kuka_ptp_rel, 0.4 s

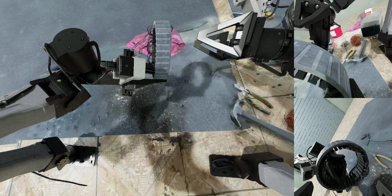R joints 10 69 55 -6 -68 36, 277 -98 302, 19 97 -12, 52 -21 -83, 92. L joints -38 74 40 29 51 26, 209 -14 254, 2 -100 -8, -93 1 -37, 17. Camera 52 1 539, 33 5 -94, 6 -100 -3

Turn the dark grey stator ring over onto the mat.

R: PTP_REL {A1 -9.56, A2 0.30, A3 10.19, A4 -26.40, A5 9.29, A6 -13.55}
R: GRIP(92.0)
L: PTP_REL {A1 -4.45, A2 0.91, A3 8.11, A4 -24.95, A5 -11.83, A6 8.31}
L: GRIP(0.0)
